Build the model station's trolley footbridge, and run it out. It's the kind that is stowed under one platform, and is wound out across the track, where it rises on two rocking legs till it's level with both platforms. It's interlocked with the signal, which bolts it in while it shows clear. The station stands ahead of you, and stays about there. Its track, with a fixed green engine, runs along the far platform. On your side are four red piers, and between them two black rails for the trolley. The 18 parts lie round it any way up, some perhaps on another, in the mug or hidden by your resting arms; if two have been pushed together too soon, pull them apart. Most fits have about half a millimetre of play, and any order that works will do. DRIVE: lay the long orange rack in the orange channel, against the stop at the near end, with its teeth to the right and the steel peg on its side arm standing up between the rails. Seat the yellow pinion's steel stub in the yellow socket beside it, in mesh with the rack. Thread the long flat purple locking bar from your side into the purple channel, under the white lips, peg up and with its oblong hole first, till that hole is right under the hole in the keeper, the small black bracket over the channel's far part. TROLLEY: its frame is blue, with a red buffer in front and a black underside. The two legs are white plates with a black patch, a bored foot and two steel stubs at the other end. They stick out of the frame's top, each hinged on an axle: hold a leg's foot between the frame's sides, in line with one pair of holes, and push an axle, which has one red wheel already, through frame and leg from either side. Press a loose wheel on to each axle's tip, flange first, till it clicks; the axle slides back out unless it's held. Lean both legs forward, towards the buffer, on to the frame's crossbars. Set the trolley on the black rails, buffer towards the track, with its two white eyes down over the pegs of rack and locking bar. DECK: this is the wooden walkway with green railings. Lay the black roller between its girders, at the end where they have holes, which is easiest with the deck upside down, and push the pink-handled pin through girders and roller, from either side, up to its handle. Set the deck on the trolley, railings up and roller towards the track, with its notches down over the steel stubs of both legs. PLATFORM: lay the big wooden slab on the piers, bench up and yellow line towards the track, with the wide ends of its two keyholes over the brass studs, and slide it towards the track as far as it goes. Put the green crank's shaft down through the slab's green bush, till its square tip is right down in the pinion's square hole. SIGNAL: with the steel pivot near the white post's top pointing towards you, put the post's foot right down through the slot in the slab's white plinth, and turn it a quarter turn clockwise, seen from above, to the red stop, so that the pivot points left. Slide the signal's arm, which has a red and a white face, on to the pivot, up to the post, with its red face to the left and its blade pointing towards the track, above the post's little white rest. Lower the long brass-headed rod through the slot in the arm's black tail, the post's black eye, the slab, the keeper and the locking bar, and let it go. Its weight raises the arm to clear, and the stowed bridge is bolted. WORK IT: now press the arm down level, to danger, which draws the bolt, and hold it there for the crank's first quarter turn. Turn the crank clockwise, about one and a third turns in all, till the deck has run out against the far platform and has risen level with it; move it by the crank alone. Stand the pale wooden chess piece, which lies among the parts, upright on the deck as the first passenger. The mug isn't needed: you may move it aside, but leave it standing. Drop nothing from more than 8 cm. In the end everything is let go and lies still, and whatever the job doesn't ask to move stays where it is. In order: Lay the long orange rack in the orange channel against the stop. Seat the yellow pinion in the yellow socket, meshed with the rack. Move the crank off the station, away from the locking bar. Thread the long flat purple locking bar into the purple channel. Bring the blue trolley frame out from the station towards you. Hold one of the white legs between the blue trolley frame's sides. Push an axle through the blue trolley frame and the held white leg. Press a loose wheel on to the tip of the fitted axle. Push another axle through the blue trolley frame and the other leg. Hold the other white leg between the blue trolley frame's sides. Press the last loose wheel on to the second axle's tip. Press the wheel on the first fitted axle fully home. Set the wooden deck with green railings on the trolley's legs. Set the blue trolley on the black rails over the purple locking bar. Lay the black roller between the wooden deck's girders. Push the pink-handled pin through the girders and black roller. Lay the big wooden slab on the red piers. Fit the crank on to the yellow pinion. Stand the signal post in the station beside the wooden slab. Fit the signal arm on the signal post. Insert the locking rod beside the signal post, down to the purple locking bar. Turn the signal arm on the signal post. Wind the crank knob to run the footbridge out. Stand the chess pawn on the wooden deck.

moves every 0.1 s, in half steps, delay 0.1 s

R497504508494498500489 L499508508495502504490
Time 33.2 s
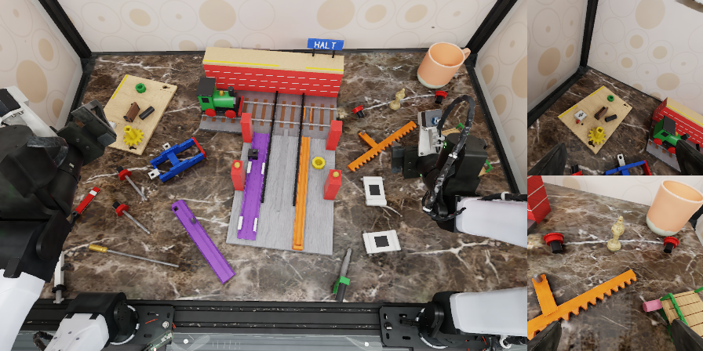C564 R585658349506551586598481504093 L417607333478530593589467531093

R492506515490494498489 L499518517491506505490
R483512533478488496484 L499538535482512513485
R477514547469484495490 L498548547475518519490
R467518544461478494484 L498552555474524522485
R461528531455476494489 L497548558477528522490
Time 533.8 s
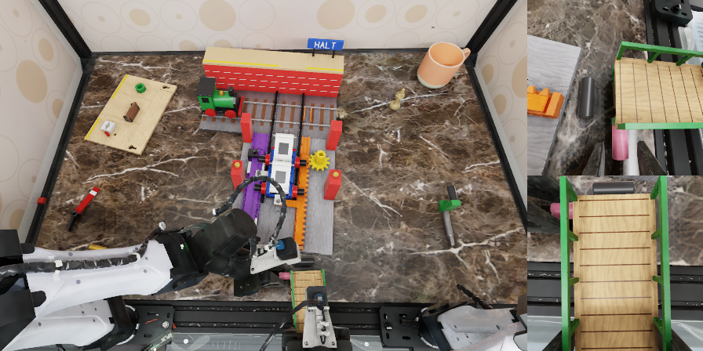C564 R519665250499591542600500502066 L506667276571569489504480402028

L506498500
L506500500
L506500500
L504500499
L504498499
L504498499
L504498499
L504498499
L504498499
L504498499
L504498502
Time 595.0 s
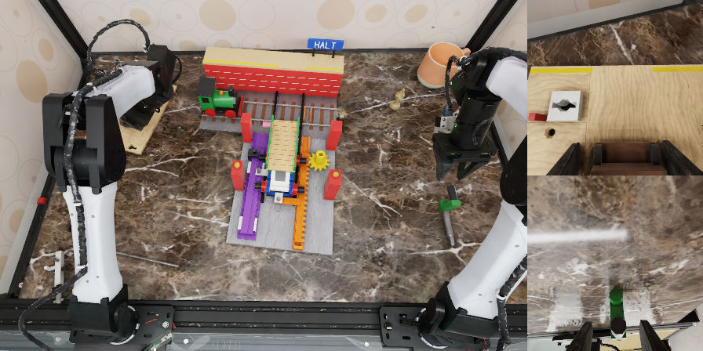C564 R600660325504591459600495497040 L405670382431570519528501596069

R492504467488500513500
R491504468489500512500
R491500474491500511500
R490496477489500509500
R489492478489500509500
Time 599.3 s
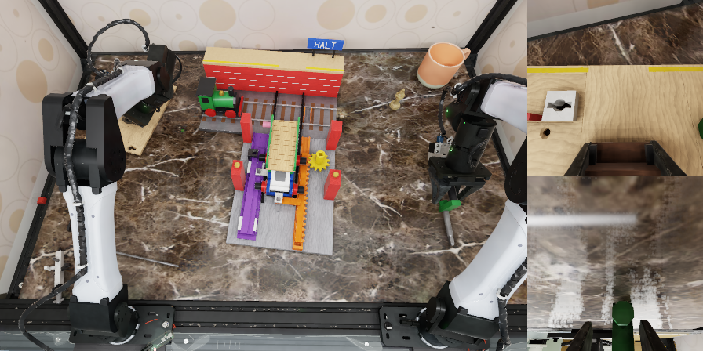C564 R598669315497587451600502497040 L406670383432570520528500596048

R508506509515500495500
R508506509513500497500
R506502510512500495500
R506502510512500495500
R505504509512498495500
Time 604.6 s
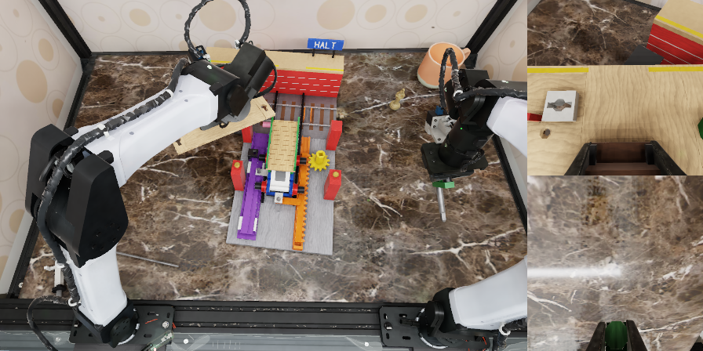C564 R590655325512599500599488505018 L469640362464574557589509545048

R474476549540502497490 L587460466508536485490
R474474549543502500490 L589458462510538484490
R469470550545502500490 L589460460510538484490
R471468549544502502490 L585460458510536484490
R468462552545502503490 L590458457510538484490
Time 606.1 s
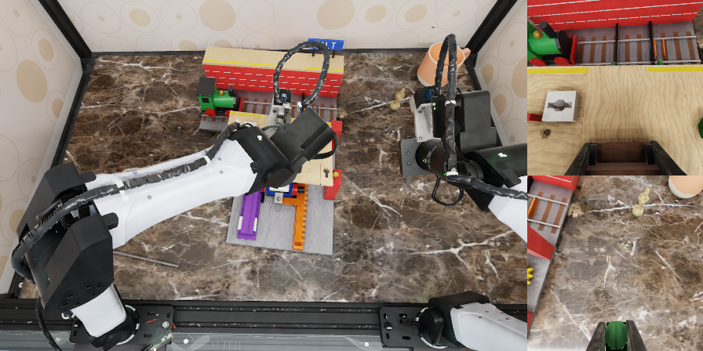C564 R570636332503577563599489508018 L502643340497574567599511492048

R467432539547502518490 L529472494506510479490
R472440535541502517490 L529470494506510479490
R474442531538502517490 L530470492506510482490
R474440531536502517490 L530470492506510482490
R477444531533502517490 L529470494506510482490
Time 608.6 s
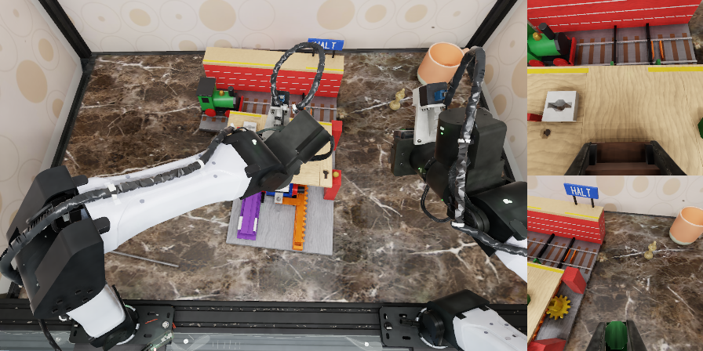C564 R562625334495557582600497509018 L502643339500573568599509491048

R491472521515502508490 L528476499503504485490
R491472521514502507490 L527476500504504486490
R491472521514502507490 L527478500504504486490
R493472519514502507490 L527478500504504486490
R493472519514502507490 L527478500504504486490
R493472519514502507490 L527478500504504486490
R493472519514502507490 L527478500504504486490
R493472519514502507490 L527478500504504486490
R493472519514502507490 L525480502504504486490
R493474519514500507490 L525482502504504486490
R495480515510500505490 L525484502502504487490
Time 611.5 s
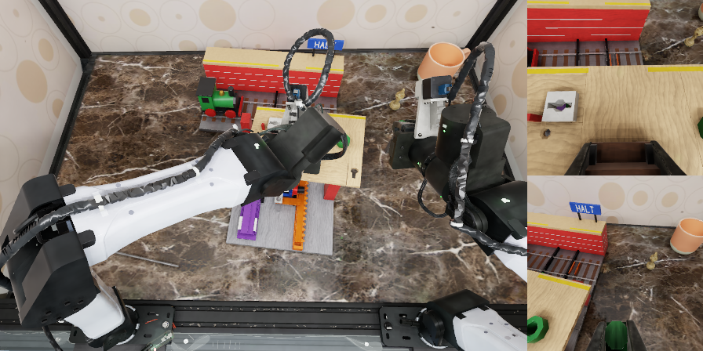C564 R561622336493552585600500509018 L514635336520570569598491481048

L439538516498484525490
L439538516498484525490
L438538514498484525490
L439536516498484525490
L438538514498484525490
L439538516497484524490
L439538516497484524490
L439538516498484525490
L438538514498484525490
L439538516498484525490
L439536516498484525490
L438538514498484525490
L438538514498484525490
L439538516497484524490
L439536516497484524490
L439538516498484525490
L438538514498484525490
L439538516498484525490
L439538516498484525490
L438538514498484525490
L439538516498484525490
L439538516498484525490
L439538516497484524490
L438538514497484524490
L439538516498484525490
L439532516498484525490
L439528516498484525490
L438528514498484525490
L439526516497484524490
L441526517498484523490
L441524517498484523490
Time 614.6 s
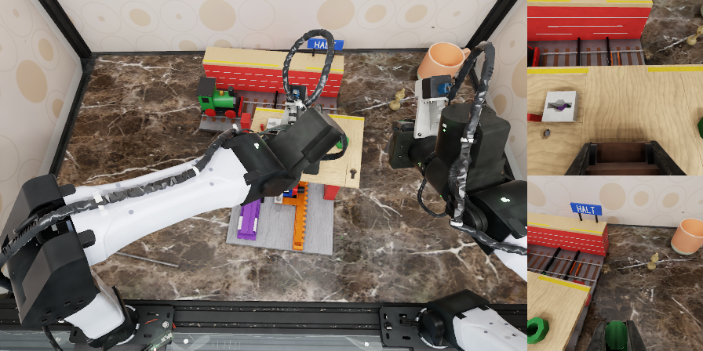C564 R561622336492552585600500509018 L514636336519571568598492481048

L442524519498484523490
L443524517498484523490
L443524517498484523490
L443524517500484521490
L443524517500484521490
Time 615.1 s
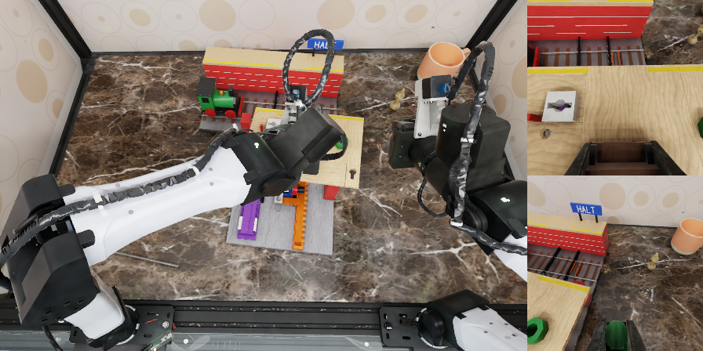C564 R561622336492552585600500509018 L514636336519571568598493481048

L442524519500484521490
L442524519498484523490
L443524517498484523490
L443524517500484521490
L443524517500484521490
L443524517500484521490
L445526519500484521490
L445526519500484521490
L443524517500484521490
L443526517500484521490
L445526519500484521490
L445524519500484521490
L443526517500484521490
L445524519500484521490
L445526519500484521490
L445526519500484521490
L438526520500482524490
L432526522501480526490
L429526522501480526490
L425526523502478527490
L422528523502476527490
L422528520501478528490
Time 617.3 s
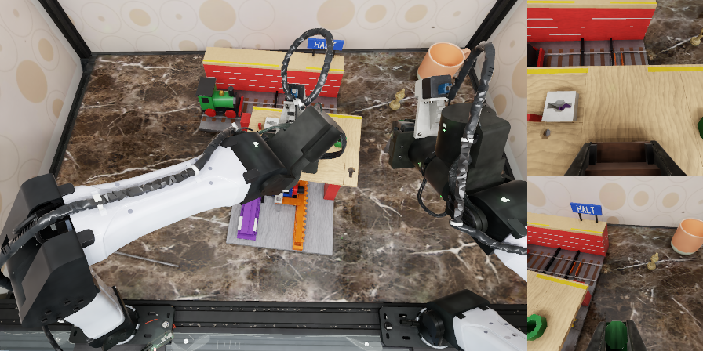C564 R561622336492552585600500509018 L513635337517570569598494483048

L419530520502476530490
L416532520502476530490
L418532518502476530490
L417534517501476531490
L500500500500500500490
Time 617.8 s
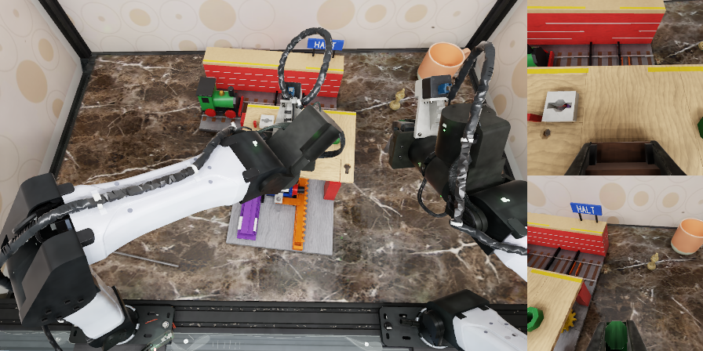C564 R561622336492552585600500509018 L510635338513569571599496486048

L500500500500500500490
L495502504
L480504507501494507490
L469510511501492510490
L467512510501490513490
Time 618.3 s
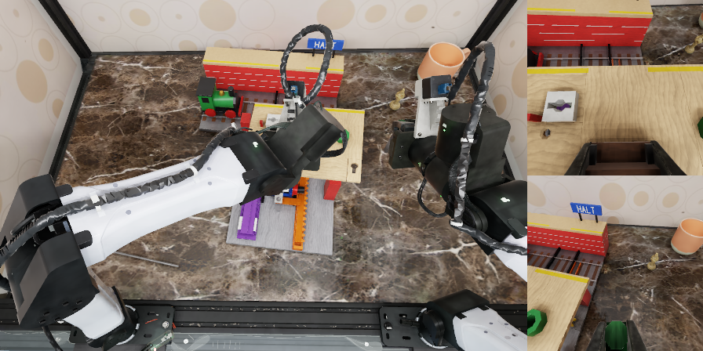C564 R561622336492552585600500509018 L514633337519568571598490483048

L465514512501490513490
L464516510499490514490
L464516510499490514490
L457518511499488517490
L452520512500486518490
L450522512500486521490
L445524513500484521490
L440526513500484524490
L437526513500484524490
L432530514500482527490
L427532513501480528490
L427534513499480530490
L424536513499480530490
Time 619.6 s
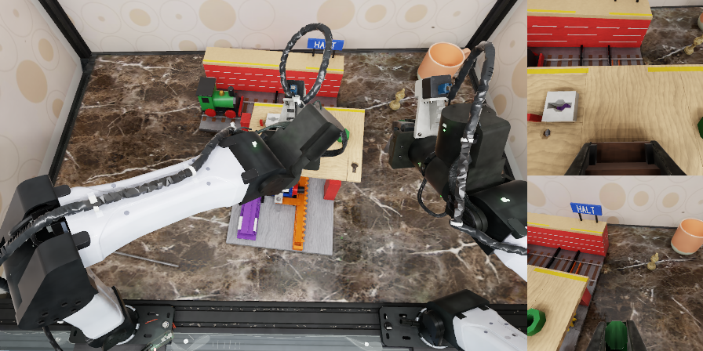C564 R561622336492552585600500509018 L514633338518568571598491483048

L423538512498480531490
L424538510499482530490
L427538510499482530490
L430536511498482528490
L433532511500482527490
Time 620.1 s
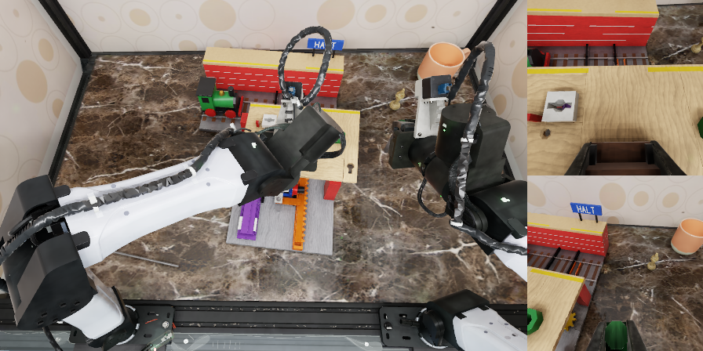C564 R561622336492552585600500509018 L512634337516568571599493484048

L435532511498484525490
L435532511498484525490
L435532511498484525490
L435532511498484525490
L435532511498484525490
L435532511498484525490
L435532511498484525490
L441530509498486523490
L456522507500488518490
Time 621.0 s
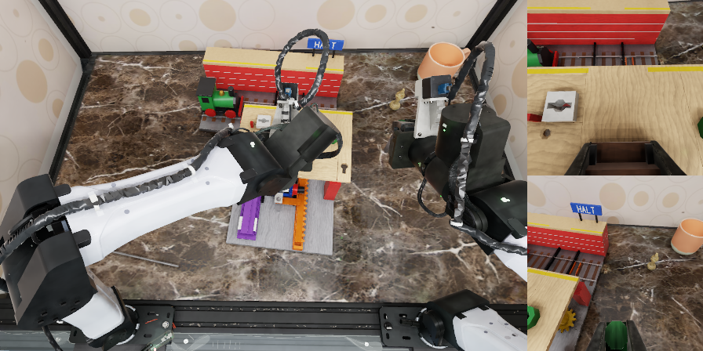C564 R561622336492552585600500509018 L507636338509569571599499488048

L476512503501494513490
L487506501501496507490
L490506501501496507490
L490506501500496506490
L490504501500498506490
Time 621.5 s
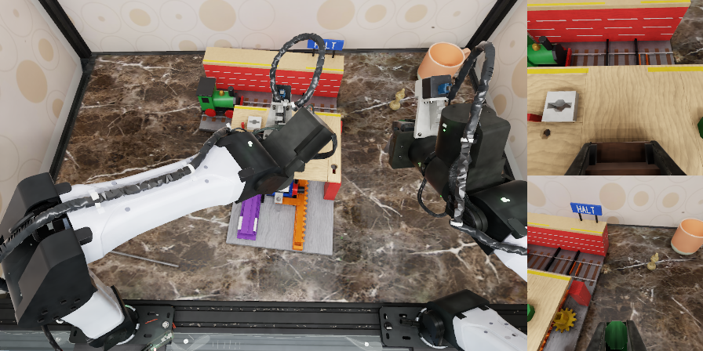C564 R561622336492552585600500509018 L505637339505570572599503490048

L493504501
L493504501
L493504501
L493504501
L494504502
L493504501
L494504502
L494504502
L501504502501498502490
L506506500503500500490
L506506500
L511508501
L513510502502502499490
L513516502
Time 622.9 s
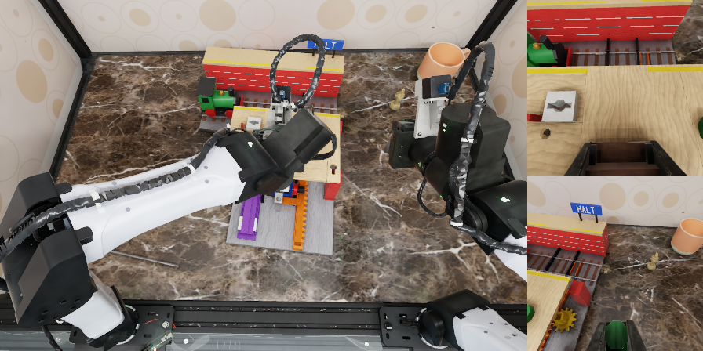C564 R561622336492552585600500509018 L505637339505570572599503490048

L508522503
L508524501
L508520501
L508516501
L508514501
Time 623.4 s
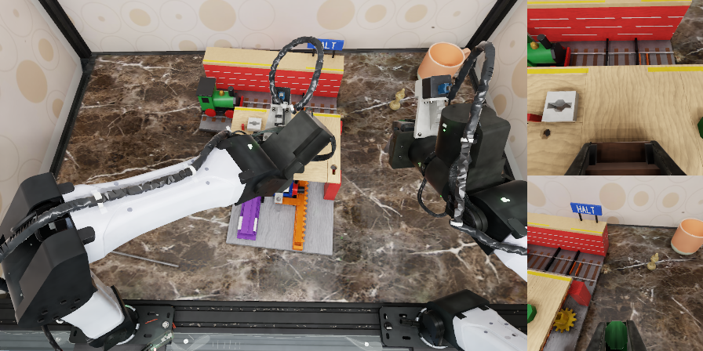C564 R561622336492552585600500509018 L505638339506569572600502490048

L507516502
L507516502
L507516502
L507516499
L507516499
L507516499
L507516499
L507516499
L506516500
L504516502
L503516500
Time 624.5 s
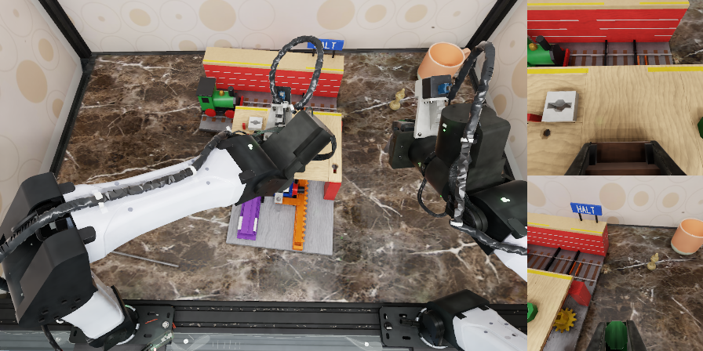C564 R561622336492552585600500509018 L505638339506569572600501490048

L502512499
L502506499
L502504499
L502504499
L502504499
L502504499
L502504499
L502504499
L502504499
hold
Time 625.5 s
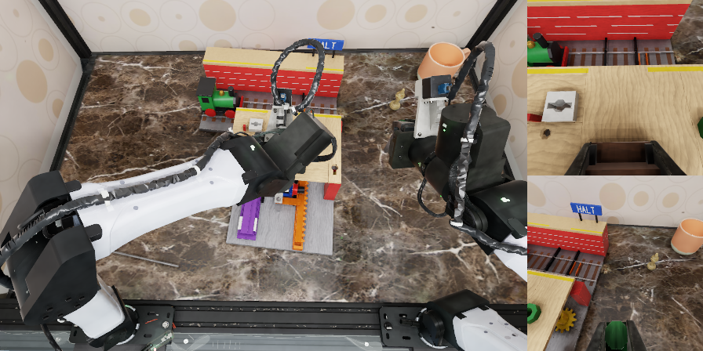C564 R561622336492552585600500509018 L506640339506569572600502490048

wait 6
L502500499
L505500496500502497490
L507500496
L507502496
L506502498
L504504499
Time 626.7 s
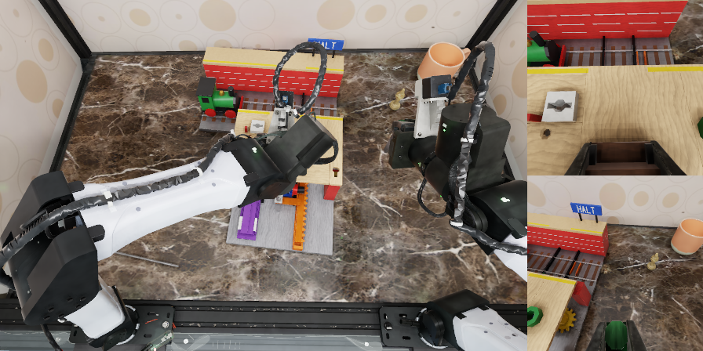C564 R561622336492552585600500509018 L507640338507569572599502489048

L504506499
L502510499
L503510500
L502512499
L503510500
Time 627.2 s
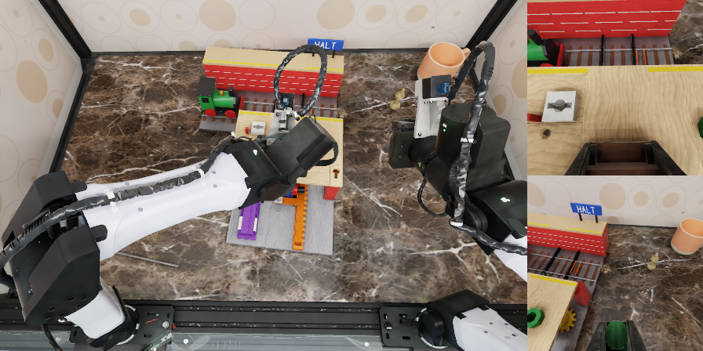C564 R561622336492552585600500509018 L507642338507569572599502489048

L503510500
L503508500
L503504500
hold
hold
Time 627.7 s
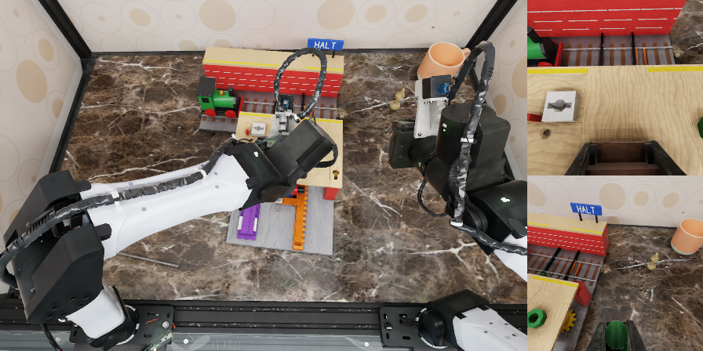C564 R561622336492552585600500509018 L507643338507569572599501489048

hold
L503504500
L502506499
L502508499497502497490
L502510499
L499512498
L499514498
L500500500500500500490
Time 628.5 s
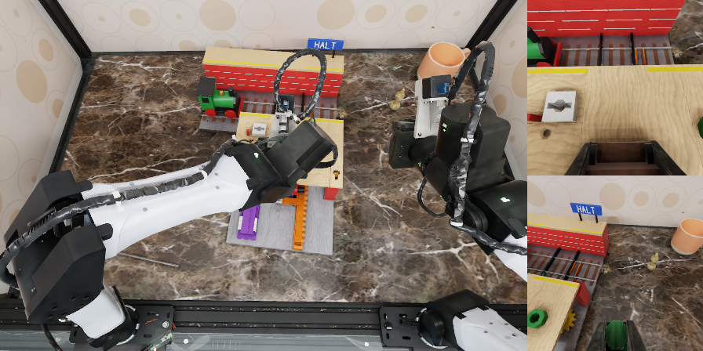C564 R561622336492552585600500509018 L507643338508568572599501489048

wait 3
L499500498
L496500498
L496502498
L496504498498502501490
L496508498
L496510498
L496512498
L497514500
L497516500
L497520500
L497522500
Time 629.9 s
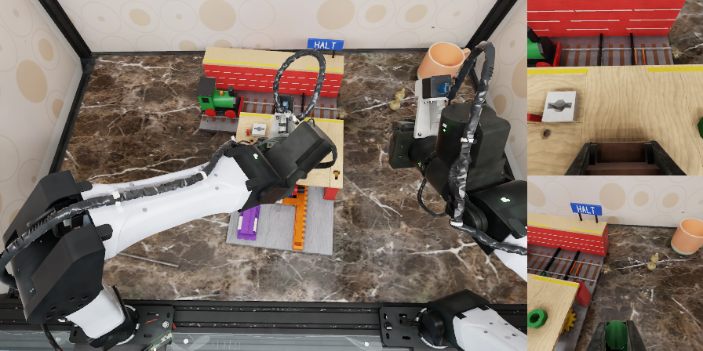C564 R561622336492552585600500509018 L507643338508568573599500489048

L497526500
L497528500
L497530500
L497528500
L497528500
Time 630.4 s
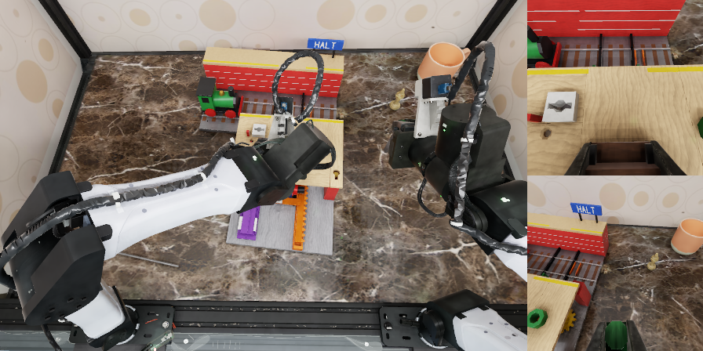C564 R561622336492552585600500509018 L507643338508568573599500489048

L497528500
L499528498
L497526500
L499526498
L499526498
L497526500
L498528494494504505490
L496528490492504507490
L497530484492506509490
L496532480491508511490
L495532476489510512490
L495534473489510515490
L495534473489510515490
L495534473489510515490
L492540472489510515490
L491544474488510516490
L488550474486510517490
L488554474486508517490
L485560473486508520490
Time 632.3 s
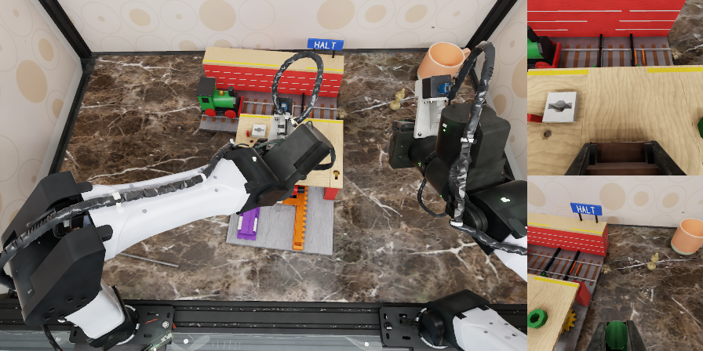C564 R561622336492552585600500509018 L507644338509567573599499489048

L485564473486508520490
L482570473484508522490
L481574475483508523490
L481574475483508523490
L481572475483508523490
L481572475483508523490
L482572473483508523490
L482572473483508523490
L481572475483508523490
L481572475483508523490
L482572473483508523490
L482566473483508523490
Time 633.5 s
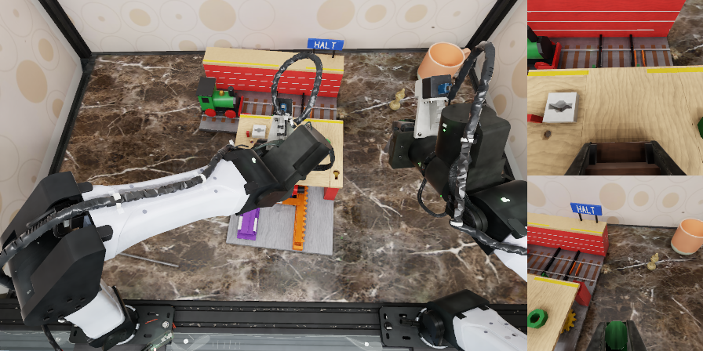C564 R561622336492552585600500509018 L507644338509567574599499489048

L482560470483510523490
L482556470483510520490
L484550469483512520490
L484546466483512520490
L484540466483514520490
L485536465484514519490
L485528465483514517490
L485528465483514517490
L485528465483514517490
L485528465483514517490
L485528465483514517490
L485528465483514517490
L485526468485514516490
L485526468485512516490
